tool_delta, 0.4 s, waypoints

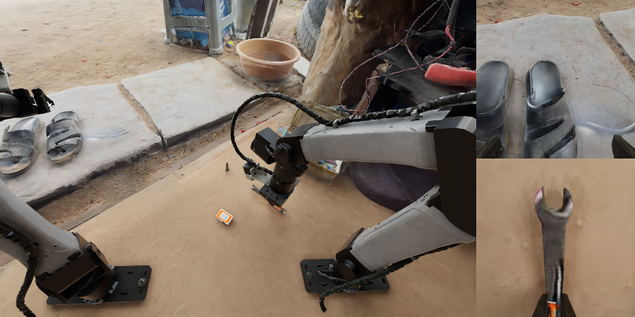R 131 519 291, -1 100 2, 64 -1 77, 12. L -578 368 492, -23 59 77, 94 -7 34, 93. Camera 541, 4 75 66, 100 -5 0

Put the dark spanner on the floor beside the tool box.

R494497507501498500494 L500500500500500500501
